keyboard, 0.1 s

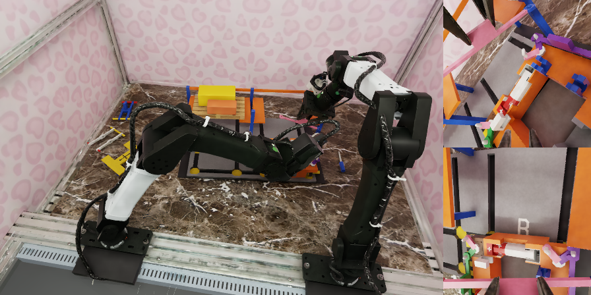R 270 587 668, -35 90 27, 93 37 -1, 31. L 209 623 562, 30 52 80, 54 60 -59, 16. Camera 746, 0 74 67, 100 0 0

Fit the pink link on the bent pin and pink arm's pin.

R> a4 f2 w1 x31 L> r1 x1
